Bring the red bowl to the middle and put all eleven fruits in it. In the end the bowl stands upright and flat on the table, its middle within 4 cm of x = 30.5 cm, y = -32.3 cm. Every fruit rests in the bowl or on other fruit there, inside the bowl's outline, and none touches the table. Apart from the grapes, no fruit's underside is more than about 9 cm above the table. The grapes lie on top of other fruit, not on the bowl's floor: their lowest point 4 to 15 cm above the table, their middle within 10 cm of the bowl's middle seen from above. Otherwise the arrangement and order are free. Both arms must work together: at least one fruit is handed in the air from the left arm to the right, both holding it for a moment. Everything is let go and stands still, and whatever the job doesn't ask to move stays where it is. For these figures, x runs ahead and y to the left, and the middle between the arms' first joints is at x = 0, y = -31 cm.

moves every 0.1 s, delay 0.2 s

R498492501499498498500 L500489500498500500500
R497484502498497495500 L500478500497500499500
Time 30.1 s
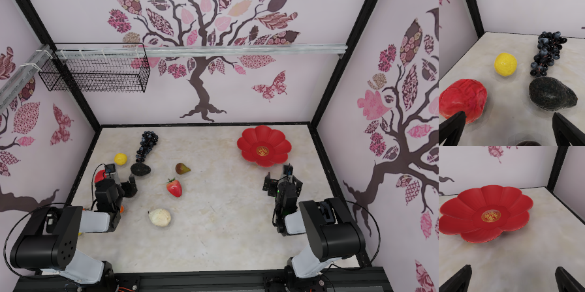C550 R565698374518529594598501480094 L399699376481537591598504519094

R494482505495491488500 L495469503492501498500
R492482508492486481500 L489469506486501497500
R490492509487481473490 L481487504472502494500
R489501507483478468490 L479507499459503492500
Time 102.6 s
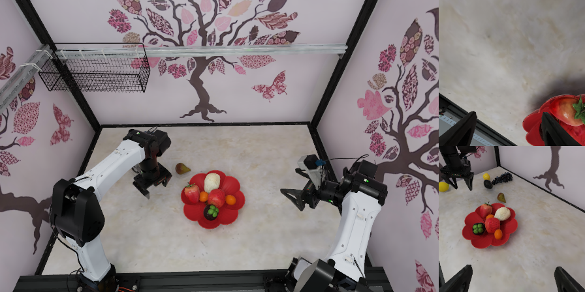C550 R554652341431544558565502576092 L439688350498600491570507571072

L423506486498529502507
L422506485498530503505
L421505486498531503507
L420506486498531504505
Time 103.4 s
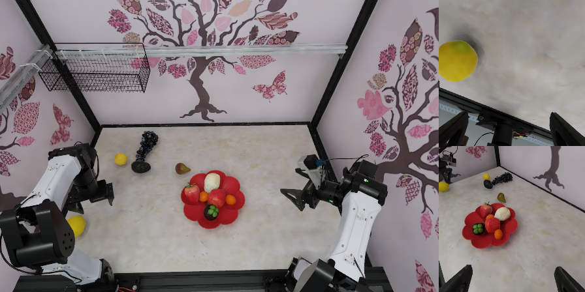C550 R554652341431544558565502576092 L390690336495599484592511537088

L451515496496530504500
L468523501495530504500
L483522504495523503500
L489516507497514503500
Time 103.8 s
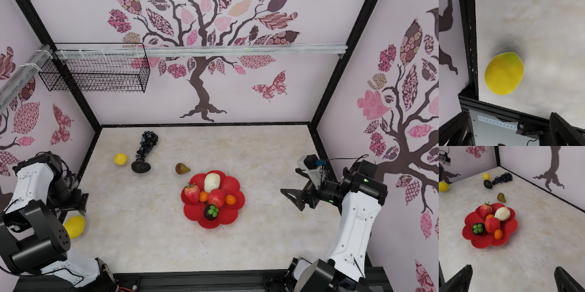C550 R554652341431544558565502576092 L370692330489598484598513515088

L491508509500508503500
L493506508500504503500
L494506506499503502500
L495506506499502502500
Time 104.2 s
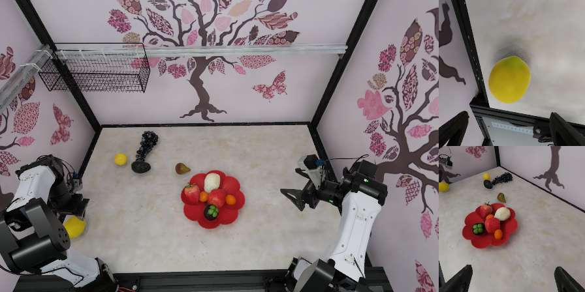C550 R554652341431544558565502576092 L369695330486598483599514501088

L496506505
L497504504
L499501502
hold
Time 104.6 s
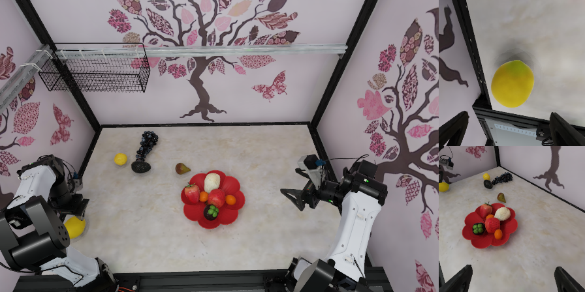C550 R554652341431544558565502576092 L367697331484597482599516499088

hold
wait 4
L500508498
L499516497
L497528494
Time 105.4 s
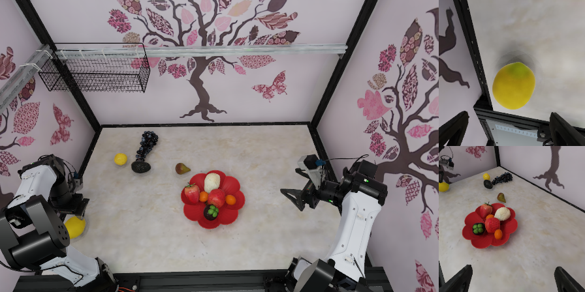C550 R554652341431544558565502576092 L367697332484597483599516499088

L495535494
L493533497
L491529499503500501500
L489522501504500502500
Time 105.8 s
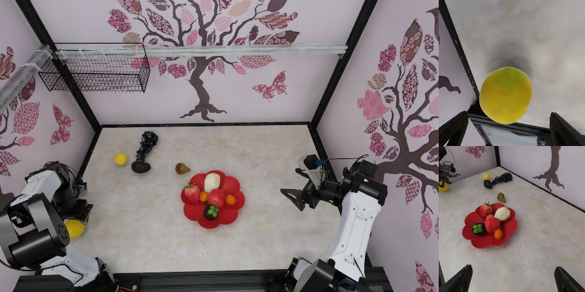C550 R554652341431544558565502576092 L368706329485597480599515497088

L490519501503500502500
L492512502503500501495
L493506502502500501495
L494502501502499501491
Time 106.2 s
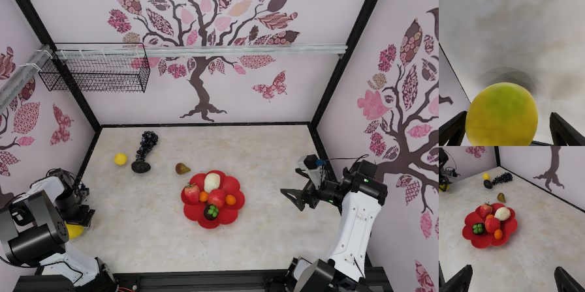C550 R554652341431544558565502576092 L367713328484597481599515497087

L496501499501499500491
L497501498500499500491
L497501497500499500491
L498501498500499500491
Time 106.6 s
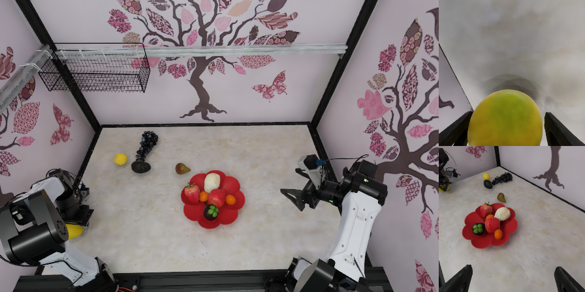C550 R554652341431544558565502576092 L366714329484597483599516496075

L499501498500499500491
L500501499500500500491
L500501499500500500491
L500500499500500500491
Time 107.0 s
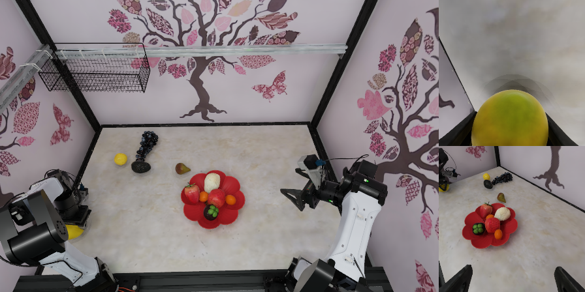C550 R554652341431544558565502576092 L365714329483597483599516497065

L500500499500500500491
L500500499500500500495
L500500499500500500495
L500500499500499500495
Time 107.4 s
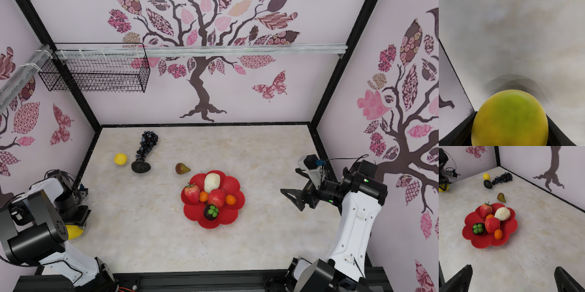C550 R554652341431544558565502576092 L365714329483597483599516497064

L500500499500499500506
hold
hold
L502488501500500500500
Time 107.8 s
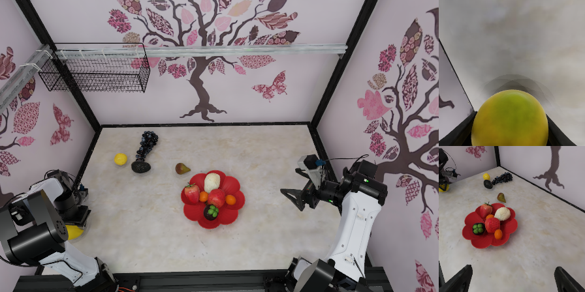C550 R554652341431544558565502576092 L365714329483597483599516497064

L503477502500501499500
L506456504501502499500
L508436508502503499500
L525428515505507498500
L544431515505510496500
L570454515504514493500
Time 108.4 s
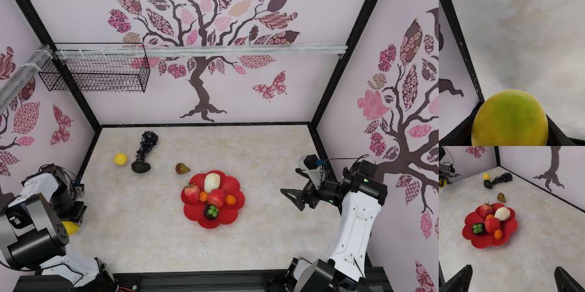C550 R554652341431544558565502576092 L365703330483597484599517497064

L582473514504515491500
L586487515504514490500
L585493517506512490500
L585495519507511491500
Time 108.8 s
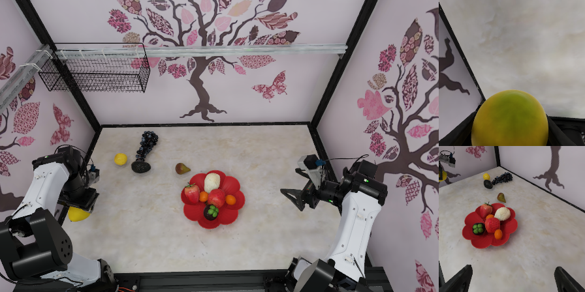C550 R554652341431544558565502576092 L381689336483598491597515481064

L584495520508510491500
L584494522509510491500
L584494526510510490500
L585494531510510490500
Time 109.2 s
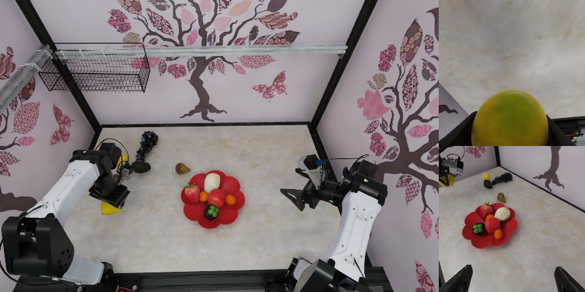C550 R554652341431544558565502576092 L410689341489599498592509461064

L586494531510511490500
L587494531510511489500
L588493530510512489500
L589493530510512489500
